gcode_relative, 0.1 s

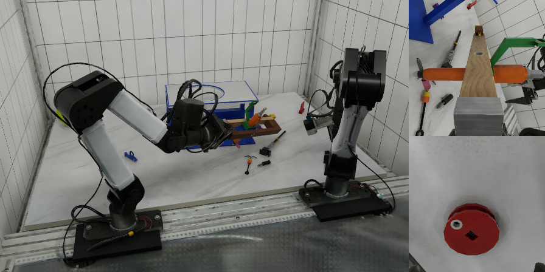R 159 -391 66, 0 0 -100, 94 -35 0, 83. L 175 -26 157, 49 -83 -27, -32 -45 83, 24. Camera -759 259 685, 85 -19 -49, -22 -98 0

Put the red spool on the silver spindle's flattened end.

T1 G91 G1 X0.5 Y-0.3 Z-1.6 A0.0 B0.0 C0.0 S83.7
T2 G91 G1 X0.0 Y0.0 Z0.0 A0.0 B0.0 C0.0 S0.0
